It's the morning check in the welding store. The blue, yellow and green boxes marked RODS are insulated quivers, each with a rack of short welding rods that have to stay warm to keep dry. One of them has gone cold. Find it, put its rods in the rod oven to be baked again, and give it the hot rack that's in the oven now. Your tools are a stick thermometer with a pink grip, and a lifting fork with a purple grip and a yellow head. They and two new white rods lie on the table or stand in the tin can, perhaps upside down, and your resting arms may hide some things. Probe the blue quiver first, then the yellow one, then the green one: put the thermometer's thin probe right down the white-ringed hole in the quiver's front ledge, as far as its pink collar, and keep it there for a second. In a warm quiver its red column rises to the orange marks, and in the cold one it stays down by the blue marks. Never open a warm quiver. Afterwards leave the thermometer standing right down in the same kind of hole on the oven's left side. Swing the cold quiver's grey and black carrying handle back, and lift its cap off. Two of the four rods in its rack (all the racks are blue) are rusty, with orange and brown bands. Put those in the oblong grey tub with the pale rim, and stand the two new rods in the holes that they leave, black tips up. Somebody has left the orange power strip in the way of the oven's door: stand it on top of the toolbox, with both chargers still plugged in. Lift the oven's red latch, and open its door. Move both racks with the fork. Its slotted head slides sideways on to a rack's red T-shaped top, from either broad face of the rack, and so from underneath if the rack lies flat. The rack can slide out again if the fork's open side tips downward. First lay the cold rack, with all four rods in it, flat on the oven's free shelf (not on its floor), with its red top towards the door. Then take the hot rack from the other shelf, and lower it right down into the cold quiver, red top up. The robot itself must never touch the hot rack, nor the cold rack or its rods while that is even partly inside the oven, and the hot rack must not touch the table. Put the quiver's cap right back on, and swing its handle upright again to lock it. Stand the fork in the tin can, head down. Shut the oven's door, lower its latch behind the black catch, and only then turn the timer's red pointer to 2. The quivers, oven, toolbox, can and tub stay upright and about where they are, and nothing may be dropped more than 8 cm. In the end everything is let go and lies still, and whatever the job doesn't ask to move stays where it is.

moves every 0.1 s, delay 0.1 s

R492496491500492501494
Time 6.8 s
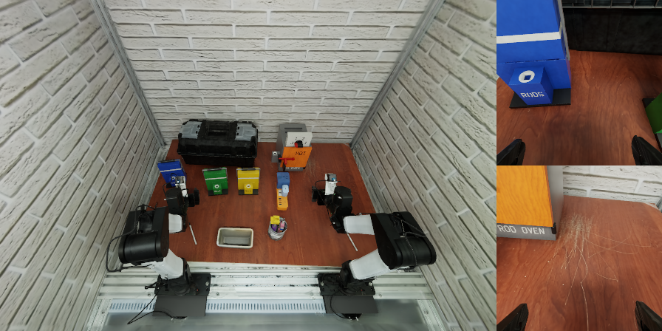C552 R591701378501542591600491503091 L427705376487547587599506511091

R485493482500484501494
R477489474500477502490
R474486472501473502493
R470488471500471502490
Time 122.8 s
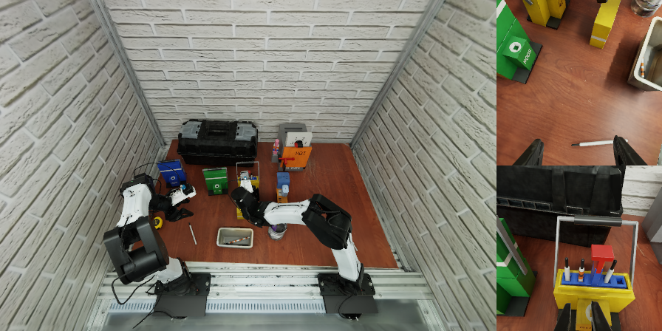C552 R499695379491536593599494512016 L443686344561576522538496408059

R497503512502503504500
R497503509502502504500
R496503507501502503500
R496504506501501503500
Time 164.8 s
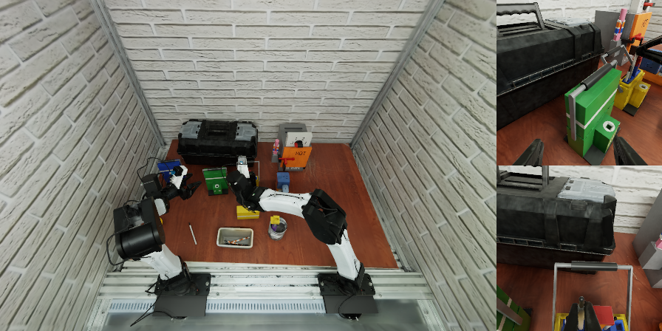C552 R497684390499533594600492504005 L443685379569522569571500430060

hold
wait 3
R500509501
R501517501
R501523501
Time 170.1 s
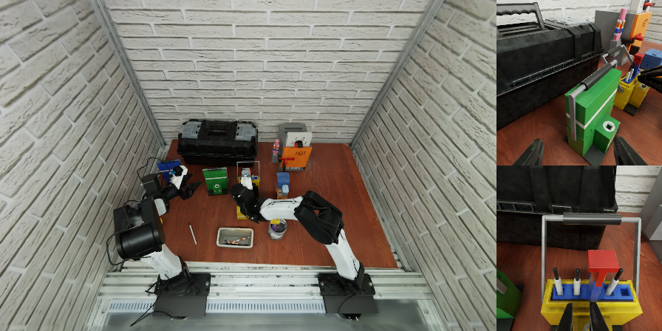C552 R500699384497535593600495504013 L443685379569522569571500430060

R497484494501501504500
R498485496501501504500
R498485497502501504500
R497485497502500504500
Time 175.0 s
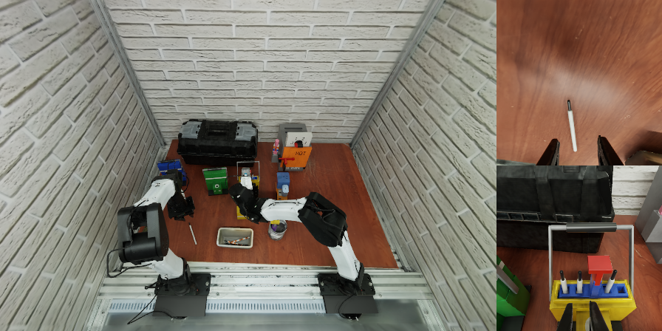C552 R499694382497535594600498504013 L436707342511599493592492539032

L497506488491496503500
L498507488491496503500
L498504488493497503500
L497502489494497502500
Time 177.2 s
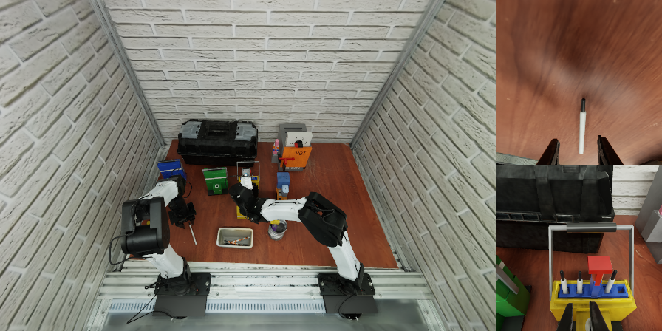C552 R499694382497535594600498504013 L436714336509598482589500545032

L501502508504501499500
L501501507503501499500
L501500506503501499500
L501500505
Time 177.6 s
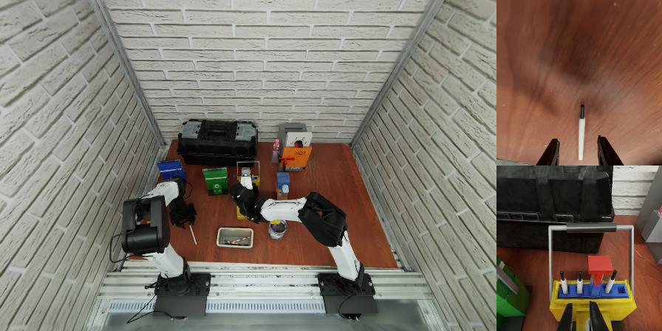C552 R499694382497535594600498504013 L436715336509598482589500545032

L501500505
L501500503
L501505501
L501510500
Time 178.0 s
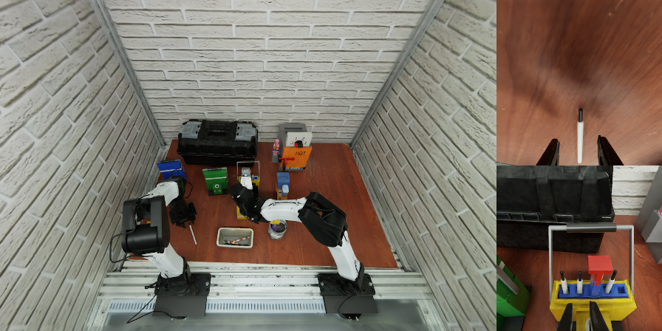C552 R499694382497535594600498504013 L436715337509598484590499544032

L502515498
L502517497
L502512498
L501506500
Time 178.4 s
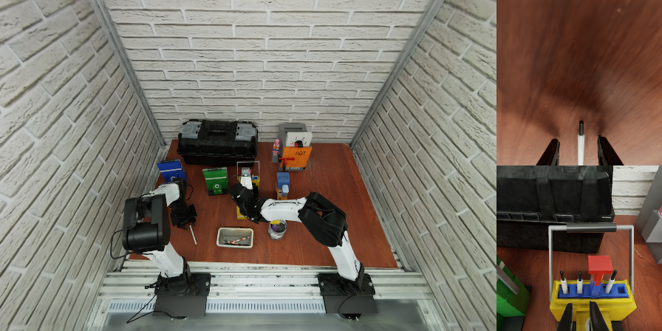C552 R499694382497535594600498504013 L436719337509598484590499544032

L501502502501500500468
L501501501500500500468
L501501499500500500488
L501501499
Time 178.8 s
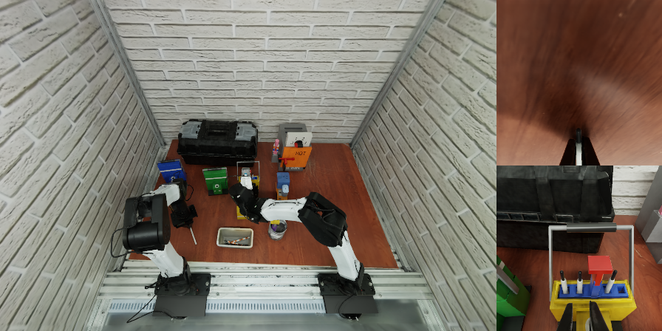C552 R499694382497535594600498504013 L436720337509598485590499544005

L501501499
L501501499
L501484498
L501466498
L500467499
L500471502
L500484500
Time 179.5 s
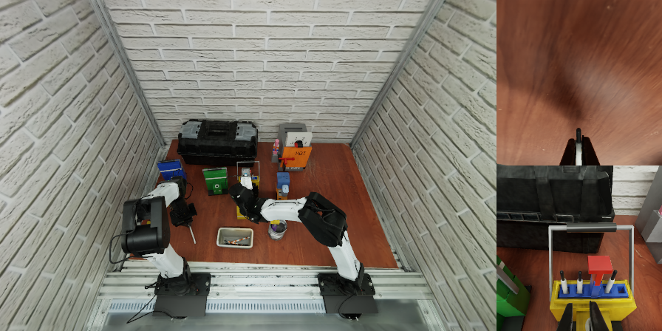C552 R499694382497535594600498504013 L436715337509598485590499544005

L500490497
L500491499
L500491501
L500492502
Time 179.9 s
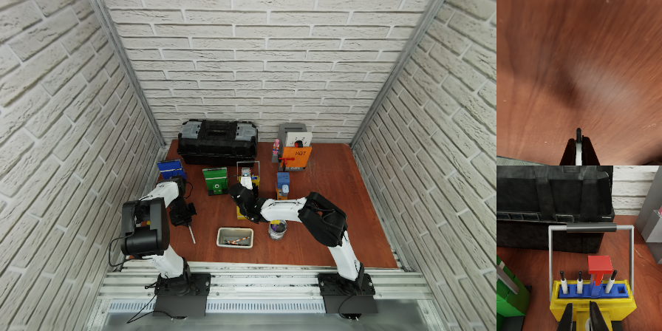C552 R499694382497535594600498504013 L436713336509598483590499544005

L499493503
L500496502
hold
hold
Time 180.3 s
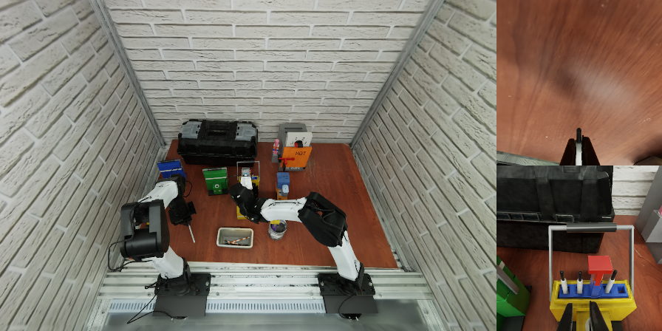C552 R499694382497535594600498504013 L436712336509598484590499544005

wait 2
R513493499501495500500 L501493507505500501496
R526485497502491500500 L502487512510502502496
R537478495502487500500 L502480518514503503496
R529469500503489503500 L501484516512502503496
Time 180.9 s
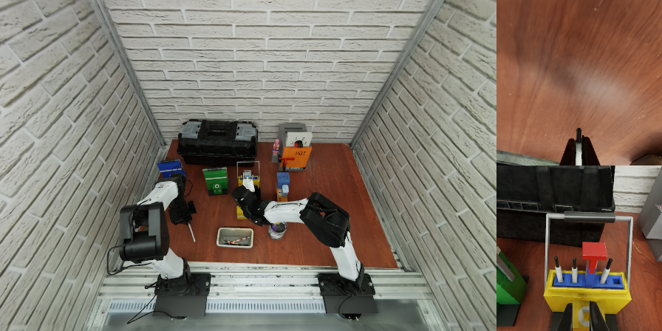C552 R503697380493537593599495509013 L437709338508599489590498543005

R526461504505488506500 L502486518512502504496
R527465501505485505500 L504487518513502504496
R535472496504482502500 L505484521516503505496
R527476498504486502500 L502487518514502505496
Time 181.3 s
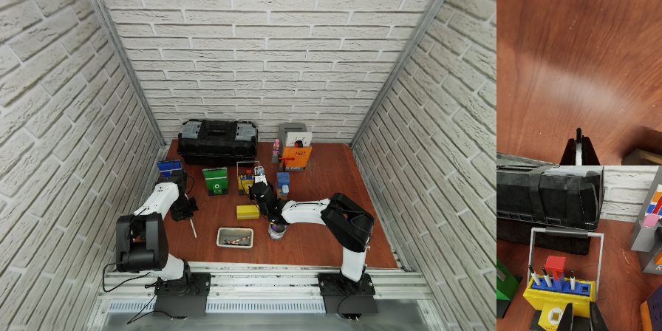C552 R516689380481535592598498521013 L440703342506600502592494539005

R525475500505484503500 L504488519514501505496
R526477499505481503500 L508489520515501506496
R532481496504479501500 L511488522516502506496
R537479500505478502500 L515486524519502506496
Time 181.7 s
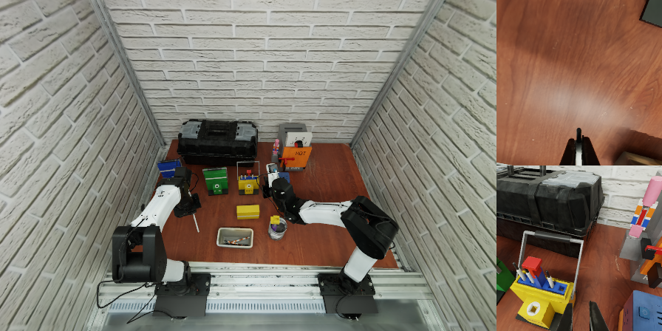C552 R525685381470533590595499532013 L443698345504599514593492535005

R534478499506475502500 L516487524520501506496
R527484497505475502500 L515490523518500506496
R526490496505474501500 L517488525520500506496
R525494496505472501500 L519487527521500507496
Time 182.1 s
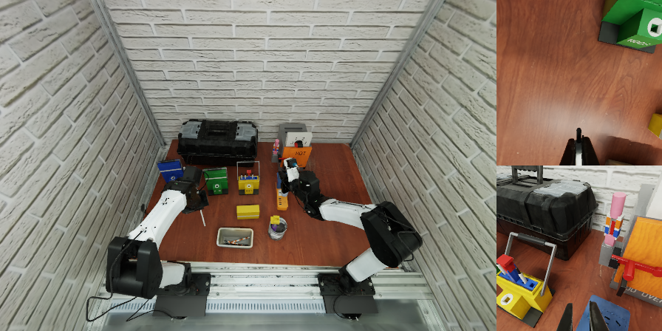C552 R540681385457530585589500545013 L450693350501596530595490528005

R522496495504474501500 L517488525520499506496
R522499497505473501500 L519487527521499506496
R520505498505472501500 L521485529523498506496
R517507500504473501500 L520486527521498505496
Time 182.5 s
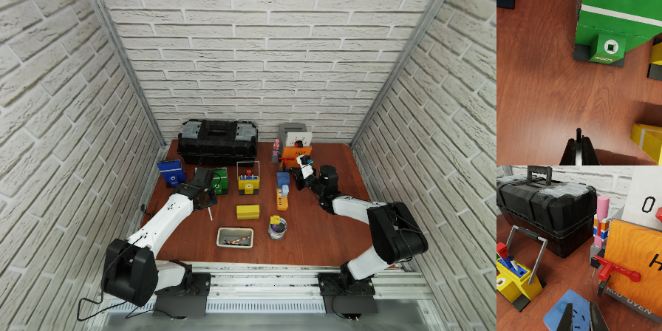C552 R551681388441528576579500561013 L459690355498590544597491523005

R520507503505474502500 L523484528523498505496
R520505504506472502500 L523484530523498505496
R519507503505474502500 L523486528522498505496
R511505496503480501500 L527486529523498504496
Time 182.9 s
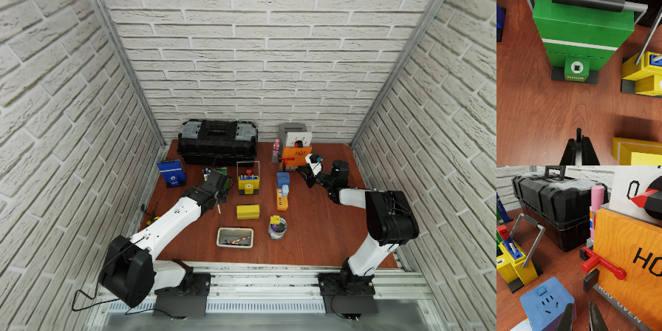C552 R561685394427525564566499575013 L468685360497580560598491517005

R499502488501485501500 L529487530524498505496
R494499486500490501500 L526488528522498504496
R495499489499493502500 L528487528523498504496
R497499492499495502500 L529485528524498504496
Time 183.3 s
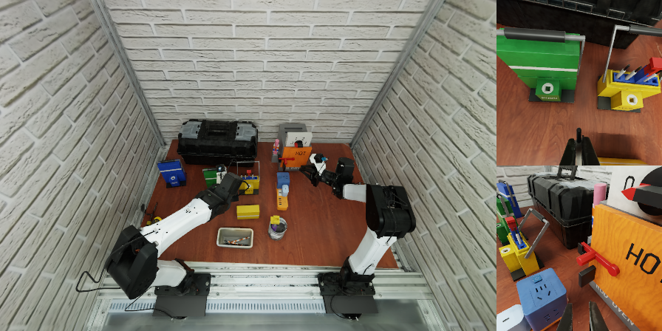C552 R564686394421523556557497582013 L480682366497567574599492511005

R497499493499496501500 L529485526523498504496
R498500494499497501500 L531484526523498504496
R499500496 L532481527524498504496
R501499498 L532479526523499504496
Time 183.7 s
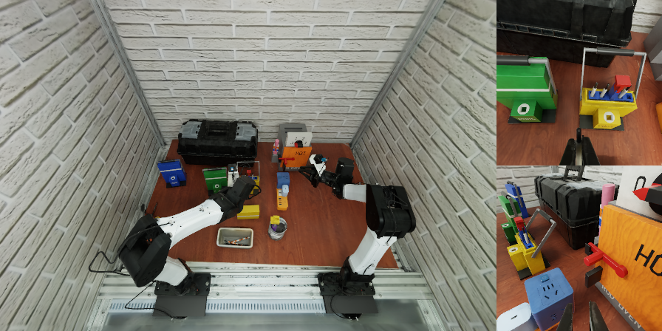C552 R563686392419523553555498584013 L490681370497556583600494507005

L535474527525499503496
L534470527525499501496
L532471525524499500496
L525475520520498500496
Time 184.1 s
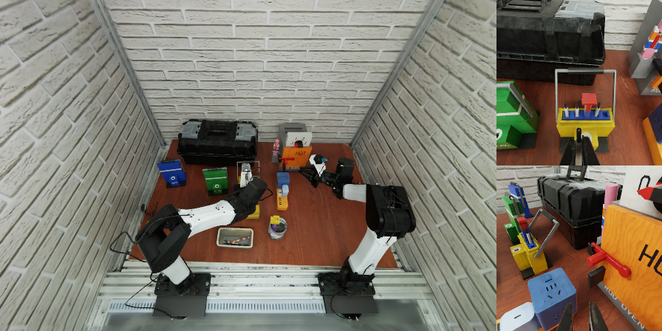C552 R562686392418523552554499584013 L501679375498541591600499503005

L518479520517498499496
L514483520515497499496
L511487519513497499496
L509490517511498499496
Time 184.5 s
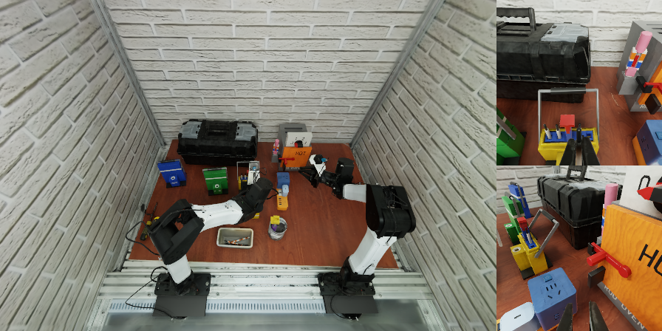C552 R562686392418523552554499584013 L507676380499530595600500501005

L507491514509498499496
L506491514509498499496
L507492514509498499496
L506494513508498499496
